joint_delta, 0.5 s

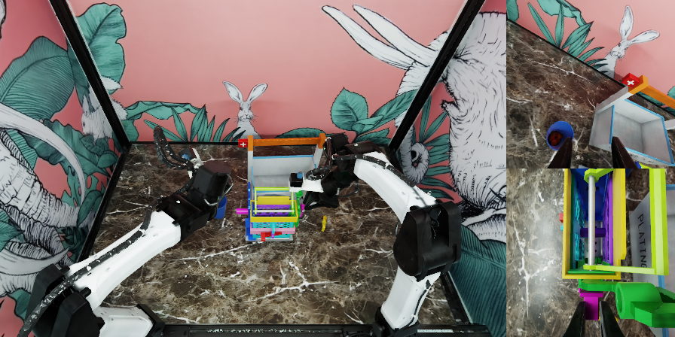R joints 16 106 93 -71 -28 -72, 329 -125 171, -4 48 -87, 100 1 -5, 13. L joints -36 75 61 -19 -34 -49, 361 152 266, 88 3 -47, 26 -86 43, 35. Camera -136 48 887, 64 -1 -76, 0 -100 1

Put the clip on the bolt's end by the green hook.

R496490496501484491487 L500500500500500500501
